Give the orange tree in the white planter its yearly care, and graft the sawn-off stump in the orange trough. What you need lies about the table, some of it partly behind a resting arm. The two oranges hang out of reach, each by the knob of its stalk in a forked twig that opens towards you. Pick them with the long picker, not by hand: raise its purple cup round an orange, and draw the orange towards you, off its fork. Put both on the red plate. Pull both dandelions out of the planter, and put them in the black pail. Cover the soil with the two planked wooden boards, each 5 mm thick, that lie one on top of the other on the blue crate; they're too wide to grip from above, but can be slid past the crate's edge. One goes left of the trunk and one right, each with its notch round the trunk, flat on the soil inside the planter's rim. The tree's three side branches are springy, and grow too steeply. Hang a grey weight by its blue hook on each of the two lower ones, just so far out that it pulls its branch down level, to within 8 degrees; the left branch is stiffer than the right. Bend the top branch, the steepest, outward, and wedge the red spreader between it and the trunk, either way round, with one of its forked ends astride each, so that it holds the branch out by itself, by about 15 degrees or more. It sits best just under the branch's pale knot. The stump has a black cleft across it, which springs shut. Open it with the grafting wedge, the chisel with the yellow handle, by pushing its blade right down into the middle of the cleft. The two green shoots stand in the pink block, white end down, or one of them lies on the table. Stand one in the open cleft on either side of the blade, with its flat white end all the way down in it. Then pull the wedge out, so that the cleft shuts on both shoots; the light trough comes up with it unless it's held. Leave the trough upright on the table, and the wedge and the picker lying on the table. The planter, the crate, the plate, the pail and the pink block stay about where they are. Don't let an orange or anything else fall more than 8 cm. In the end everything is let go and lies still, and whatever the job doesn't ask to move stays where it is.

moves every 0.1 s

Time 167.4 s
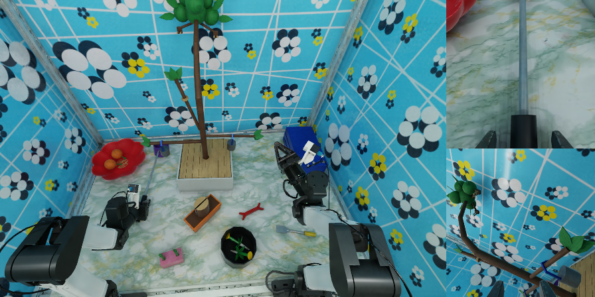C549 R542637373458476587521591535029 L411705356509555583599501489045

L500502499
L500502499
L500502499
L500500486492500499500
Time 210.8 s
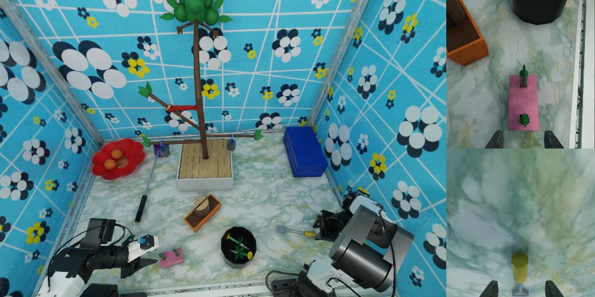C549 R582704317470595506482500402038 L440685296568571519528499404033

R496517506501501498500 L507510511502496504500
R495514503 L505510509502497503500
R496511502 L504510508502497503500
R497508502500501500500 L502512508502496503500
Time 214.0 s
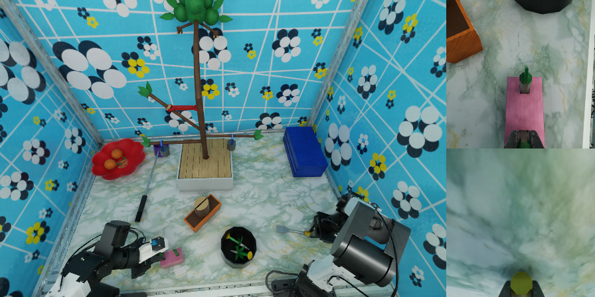C549 R579709317469595505481499402014 L444693296565573519529500404009

R493467494498499502490 L499490496
R496455502502498499490 L499485496
R490452509509494495490 L500479497
R479455510512490493490 L500476498
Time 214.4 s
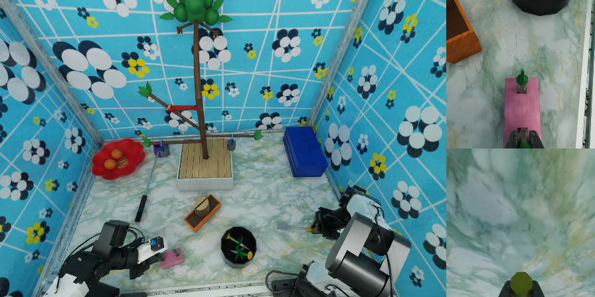C549 R577698318472596508485504401014 L444691295565574518529499404009

R479468505509491496490 L500481499
R477471505510491496490 L500482499
R475472507511491496490 L500481498
R479475508511493496490 L501483499
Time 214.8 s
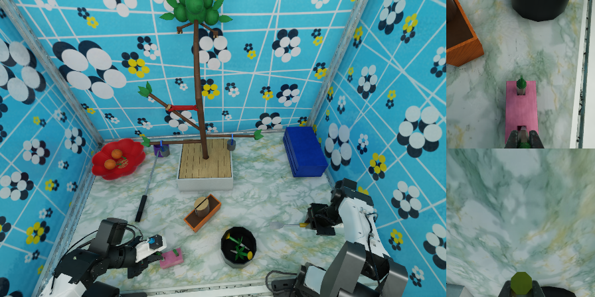C549 R569689320476596515499515401014 L444687295565574518529498404009

R477472509513492494490 L501476500
R476471509513491493490 L501470501
R472466512516488491490 L502465506501499499492
R473462514518488489490 L502468508501498498492
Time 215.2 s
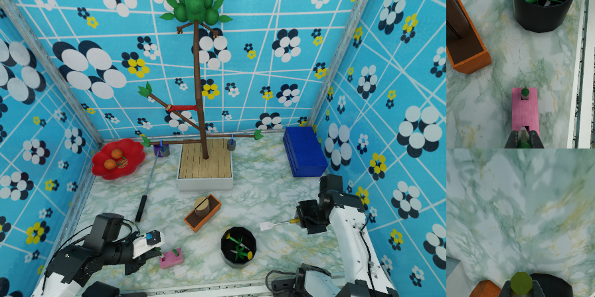C549 R559682322478595523516527405014 L444679297565573520529500404009

R485469514515494491490 L502479504
R490473515514496492490 L505483516501495496492
R493475516513497492490 L509483528504493493492
R490472518516495492490 L512479541508491491492
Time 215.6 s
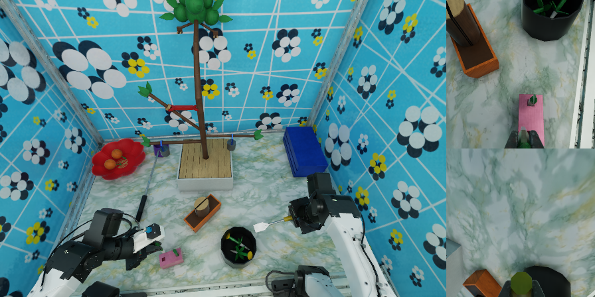C549 R553677322482594528527533410014 L446676301566571523533499406009

R491472520516496493490 L512478540509492491492
R487468522520494492490 L514477543511489488492
R482463524523491491490 L517477546513487486492
R475459526527488491490 L520478549513486484492
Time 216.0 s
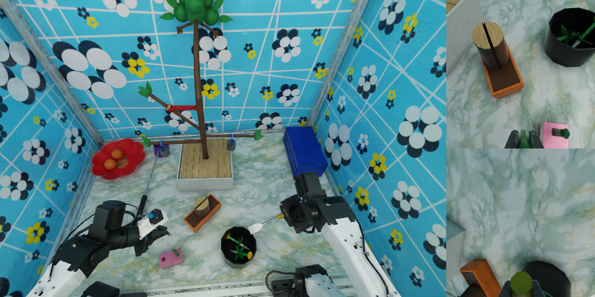C549 R546672324484592536542539418014 L450672312570562535543502410009

R474456527529488492490 L521481551512486484492
R473457527530488492490 L520486547509488487492
R472457527530488493490 L519489542507490489492
R471456527531488494490 L514491531505493492492
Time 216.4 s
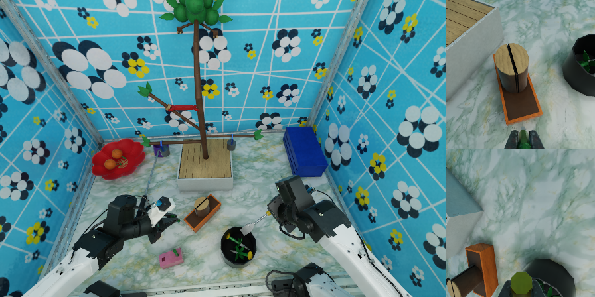C549 R536667326483586548562547437014 L456674323572555542551498414009

R471454527531487495490 L510492523505495493492
R470453526532486495490 L506491516505496495492
R469453524532485496490 L504492510505498497492
R467452523532484496490 L503492507504498498492
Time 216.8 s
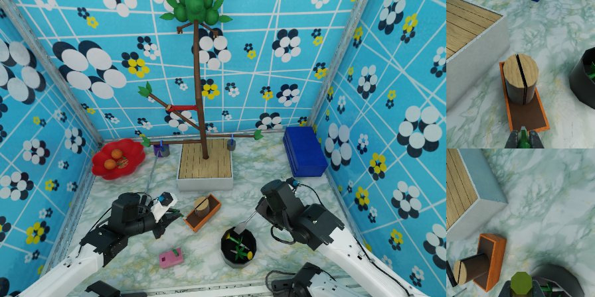C549 R526662328479578559576551461014 L458674326572552545554497416009

R466453522532484497490 L502493506504499499492
R466454521531484497490 L501494505503499499492
R465455520531484497490 L501494505503499499492
R464457519530484497490 L501495504
